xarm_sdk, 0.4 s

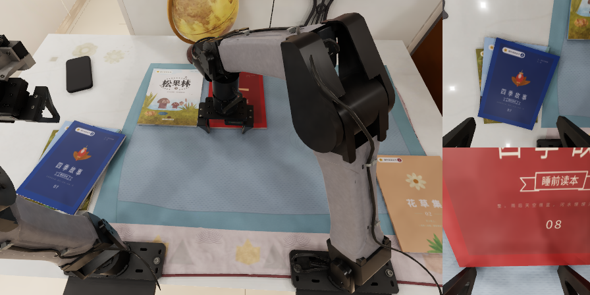R 334 14 12, 0 0 -100, 0 -100 0, 92. L 233 399 177, 25 -1 -97, 0 -100 1, 91. Camera -45 -5 545, 51 5 -86, 5 -100 -2
right.set_servo_cartesian([334.3, 14.1, 12.3, -179.9, 0.0, 0.2])
right.set_gripper_position(847)
left.set_servo_cartesian([233.5, 398.6, 176.7, 179.4, -14.3, 0.4])
left.set_gripper_position(845)

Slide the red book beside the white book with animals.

right.set_servo_cartesian([341.5, 8.1, 12.3, -180.2, 0.4, -0.5])
right.set_gripper_position(850)
left.set_servo_cartesian([233.5, 398.3, 176.7, 179.4, -14.3, 0.3])
left.set_gripper_position(850)
